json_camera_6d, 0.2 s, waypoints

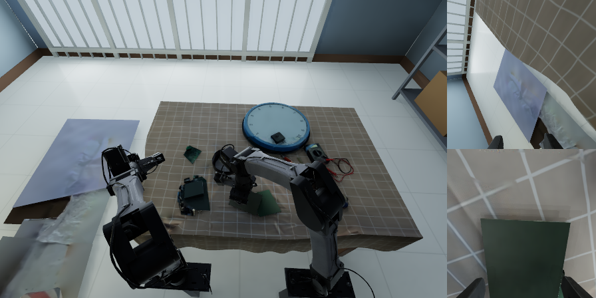R 76 184 847, 5 61 79, 39 -74 54, 70. L -333 55 812, -20 -19 96, 34 91 25, 36. Camera 824, -1 -63 -78
{"right": {"position": [0.076, 0.184, 0.847], "rotation": [-0.920, -0.281, 0.274, 0.389, -0.744, 0.543], "gripper": 0.070}, "left": {"position": [-0.333, 0.055, 0.812], "rotation": [0.918, -0.378, 0.117, 0.341, 0.906, 0.251], "gripper": 0.036}}

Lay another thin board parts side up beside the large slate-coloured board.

{"right": {"position": [0.076, 0.184, 0.847], "rotation": [-0.920, -0.281, 0.274, 0.389, -0.744, 0.543], "gripper": 0.091}, "left": {"position": [-0.296, 0.066, 0.804], "rotation": [0.965, -0.260, 0.034, 0.244, 0.936, 0.253], "gripper": 0.037}}
